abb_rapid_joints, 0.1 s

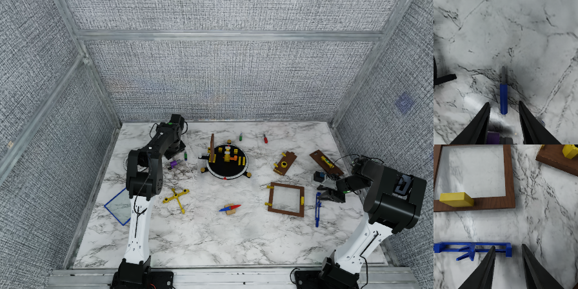R joints -28 112 69 -53 -30 -103, 319 -375 21, 15 49 -86, 96 -29 1, 40. L joints -8 142 119 -55 -14 -47, 532 269 15, 25 21 -94, 64 -77 0, 46. Camera -119 60 885, 63 0 -78, -1 -100 0
T_ROB_R: MoveAbsJ [-27.8,112.3,69.0,-52.7,-30.5,-102.8], vmax, fine, tool0;
T_ROB_R: g_MoveTo 40.4;
T_ROB_L: MoveAbsJ [-8.0,142.0,119.4,-54.7,-14.4,-46.6], vmax, fine, tool0;
T_ROB_L: g_MoveTo 46.0;

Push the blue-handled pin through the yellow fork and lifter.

T_ROB_R: MoveAbsJ [-27.8,112.1,69.0,-53.0,-29.9,-102.8], vmax, fine, tool0;
T_ROB_R: g_MoveTo 40.8;
T_ROB_L: MoveAbsJ [-7.9,141.9,119.2,-54.4,-14.5,-46.7], vmax, fine, tool0;
T_ROB_L: g_MoveTo 40.7;
